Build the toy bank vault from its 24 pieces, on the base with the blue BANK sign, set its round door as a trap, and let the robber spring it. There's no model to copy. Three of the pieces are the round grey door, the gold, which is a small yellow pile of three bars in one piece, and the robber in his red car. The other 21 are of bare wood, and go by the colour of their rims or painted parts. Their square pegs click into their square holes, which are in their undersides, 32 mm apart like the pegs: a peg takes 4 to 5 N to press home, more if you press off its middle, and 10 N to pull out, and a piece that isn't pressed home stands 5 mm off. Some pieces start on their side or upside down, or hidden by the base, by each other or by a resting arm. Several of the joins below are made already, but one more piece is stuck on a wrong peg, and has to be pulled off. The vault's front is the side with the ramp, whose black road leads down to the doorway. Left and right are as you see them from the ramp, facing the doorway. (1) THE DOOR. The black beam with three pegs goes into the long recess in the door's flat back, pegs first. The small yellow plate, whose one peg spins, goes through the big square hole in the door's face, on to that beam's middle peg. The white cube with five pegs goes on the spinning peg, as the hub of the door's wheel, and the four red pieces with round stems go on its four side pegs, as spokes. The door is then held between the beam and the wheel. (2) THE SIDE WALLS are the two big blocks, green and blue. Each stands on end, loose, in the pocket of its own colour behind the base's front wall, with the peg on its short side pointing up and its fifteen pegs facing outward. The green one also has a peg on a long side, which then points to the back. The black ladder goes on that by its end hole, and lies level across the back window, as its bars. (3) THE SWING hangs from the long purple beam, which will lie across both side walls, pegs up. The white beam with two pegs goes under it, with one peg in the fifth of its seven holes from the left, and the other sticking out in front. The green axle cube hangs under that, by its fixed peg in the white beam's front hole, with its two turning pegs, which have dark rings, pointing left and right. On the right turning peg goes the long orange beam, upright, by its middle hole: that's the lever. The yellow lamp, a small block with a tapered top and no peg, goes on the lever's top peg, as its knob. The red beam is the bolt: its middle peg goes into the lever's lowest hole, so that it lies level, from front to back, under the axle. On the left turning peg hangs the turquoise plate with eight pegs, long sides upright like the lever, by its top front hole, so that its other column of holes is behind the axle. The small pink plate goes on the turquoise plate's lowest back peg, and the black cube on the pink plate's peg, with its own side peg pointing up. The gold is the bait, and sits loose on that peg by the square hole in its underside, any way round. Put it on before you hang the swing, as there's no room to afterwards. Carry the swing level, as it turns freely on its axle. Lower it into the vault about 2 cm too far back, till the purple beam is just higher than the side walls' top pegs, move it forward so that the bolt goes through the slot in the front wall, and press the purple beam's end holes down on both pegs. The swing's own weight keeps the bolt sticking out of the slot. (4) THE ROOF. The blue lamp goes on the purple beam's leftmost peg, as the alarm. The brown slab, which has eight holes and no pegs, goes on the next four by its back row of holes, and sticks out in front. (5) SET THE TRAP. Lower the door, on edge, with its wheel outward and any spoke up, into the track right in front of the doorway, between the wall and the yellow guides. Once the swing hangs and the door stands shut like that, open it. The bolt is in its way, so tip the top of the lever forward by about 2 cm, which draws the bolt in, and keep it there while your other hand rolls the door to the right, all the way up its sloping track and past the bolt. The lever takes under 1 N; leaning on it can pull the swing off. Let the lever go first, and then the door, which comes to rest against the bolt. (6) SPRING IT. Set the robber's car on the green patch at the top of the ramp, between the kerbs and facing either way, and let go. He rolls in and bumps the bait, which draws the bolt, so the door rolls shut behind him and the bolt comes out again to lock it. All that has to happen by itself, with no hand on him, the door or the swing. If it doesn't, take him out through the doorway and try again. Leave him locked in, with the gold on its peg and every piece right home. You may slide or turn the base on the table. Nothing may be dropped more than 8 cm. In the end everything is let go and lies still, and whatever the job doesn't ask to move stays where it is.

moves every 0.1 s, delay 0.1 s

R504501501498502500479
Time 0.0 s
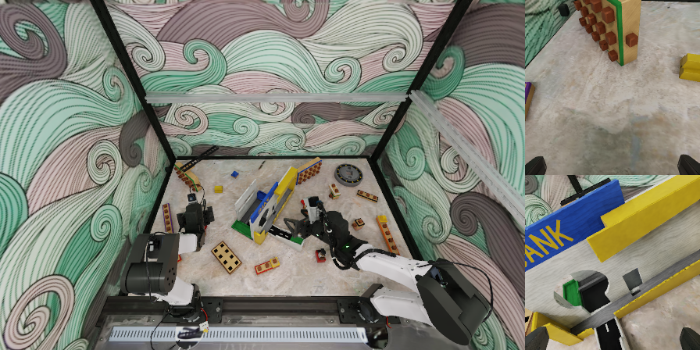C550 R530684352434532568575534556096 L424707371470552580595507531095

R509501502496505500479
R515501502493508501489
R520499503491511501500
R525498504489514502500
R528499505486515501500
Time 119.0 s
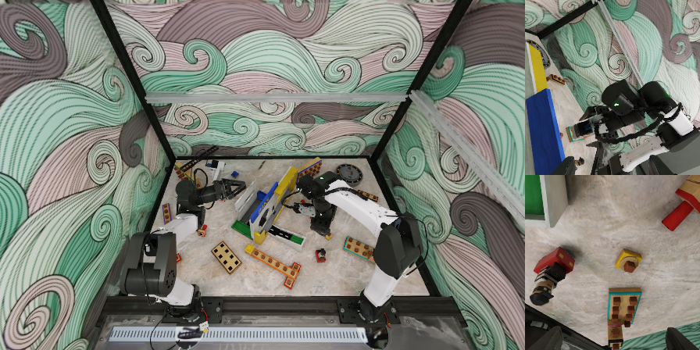C550 R564689345526597497543491590076 L485649361597491524503411455052

R536494536502495501500
R535494539503496502500
R533499540502496503500
R531504541500496504500
R530507542499496505500
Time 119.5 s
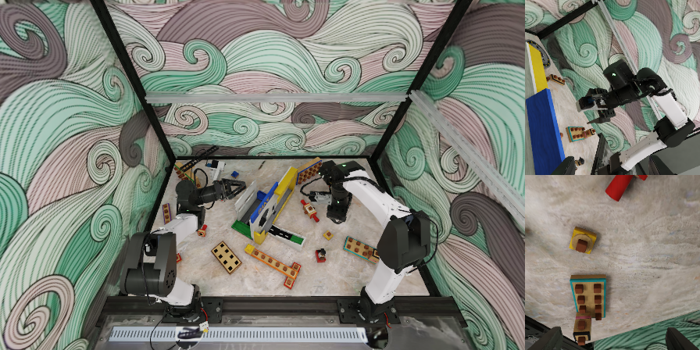C550 R579686356522597499543491590076 L485649361597491524503411455052

R528508542499497507500
R526509542499498509500
R525511541499498510500
R524514540500498511500
R525516537500498511500
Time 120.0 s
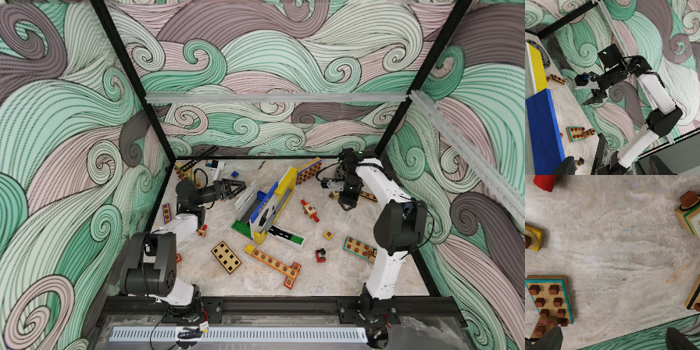C550 R591688372513599499546495589076 L485649361597491524503411455052

R525517537500498512500
R526518537501498512500
R527519534502499512500
R525519528501499512500
R527520526502499512500
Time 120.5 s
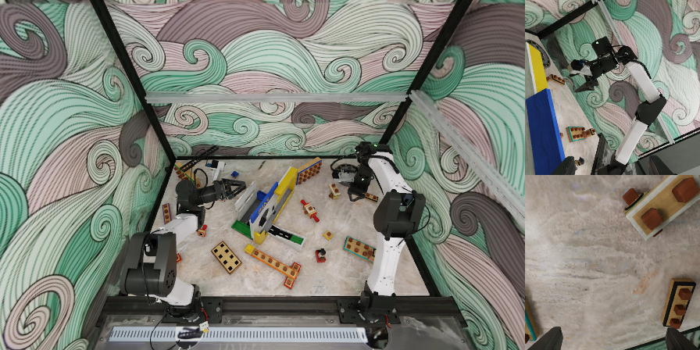C550 R603693385499600502548499588076 L485649361597491524503411455052

R529521527503499512500
R523520520502498510500
R525521519502498510500
R525521517503498510500
R519518514502499508500
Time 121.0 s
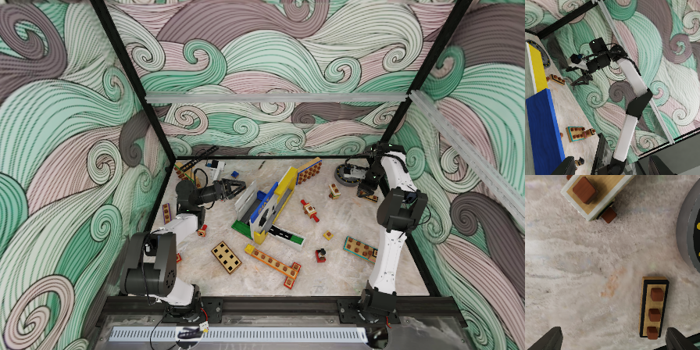C550 R614698393489599507548499588076 L485649361597491524503411455052

R519518511502499508500
R519517510502499507500
R516516509502499506500
R515517507502499506500
R514517505501500506500
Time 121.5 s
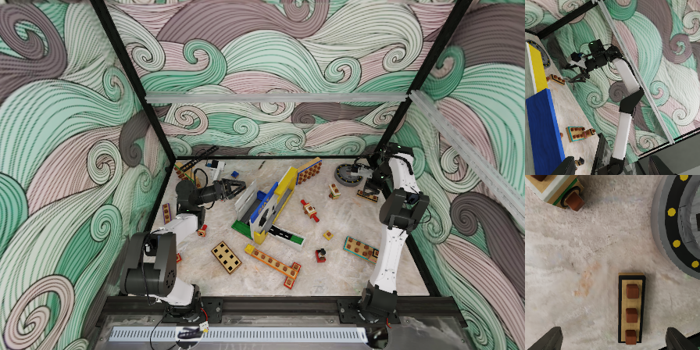C550 R621701396483598511549499587076 L485649361597491524503411455052

R513516507502500505500
R511515507501500504500
R509514505501499504500
R509514506501499504500
R510514503501500504500
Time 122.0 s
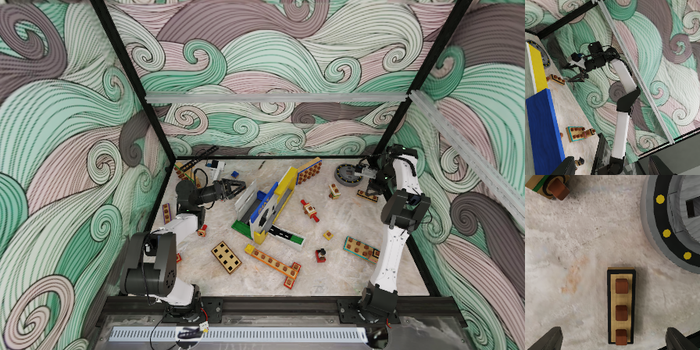C550 R625703398480597513548498587076 L485649361597491524503411455052

R511515504501500504500
R510515503500500504500
R507515504500500503500
R504514502499500503500
R502512500499500503500
